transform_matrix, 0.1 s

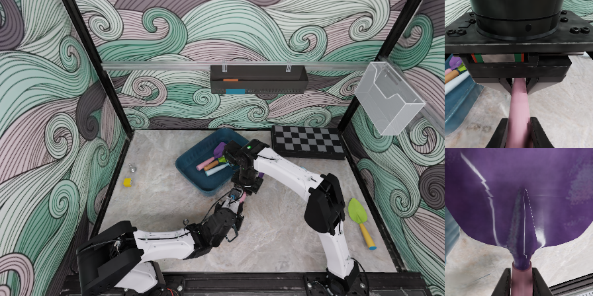R 296 -16 123, 0 0 -100, -52 -85 0, 24. L 245 15 133, 79 -48 -38, -52 -85 0, 25. Camera -127 75 884, 65 -1 -76, -1 -100 0
right matrix: 0.855 -0.519 -0.001 0.296 -0.519 -0.855 -0.004 -0.016 0.002 0.004 -1.000 0.123; gripper: 0.024
left matrix: 0.321 -0.520 0.792 0.245 -0.200 -0.854 -0.479 0.015 0.926 -0.004 -0.379 0.133; gripper: 0.025

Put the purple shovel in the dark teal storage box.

right matrix: 0.856 -0.516 -0.010 0.293 -0.516 -0.856 -0.005 -0.015 -0.006 0.009 -1.000 0.122; gripper: 0.044
left matrix: 0.324 -0.524 0.787 0.244 -0.205 -0.851 -0.483 0.015 0.924 -0.005 -0.383 0.132; gripper: 0.000
